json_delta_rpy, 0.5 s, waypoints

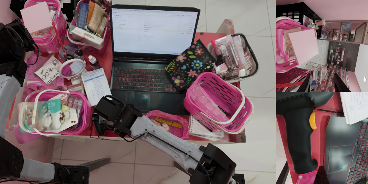R 243 66 89, 24 11 -97, 97 0 24, 0. L 531 446 261, 88 29 -37, 36 10 93, 40. Camera 125 -13 860, 28 4 -96, 4 -100 -3

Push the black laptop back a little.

{"right": {"position": {"x": 11.7, "y": 6.7, "z": -38.0}, "rotation": {"roll": 1.1, "pitch": -1.8, "yaw": 0.5}}, "left": {"position": {"x": 0.0, "y": 0.1, "z": 0.3}, "rotation": {"roll": 0.0, "pitch": 0.1, "yaw": 0.0}, "grip": 0.43}}
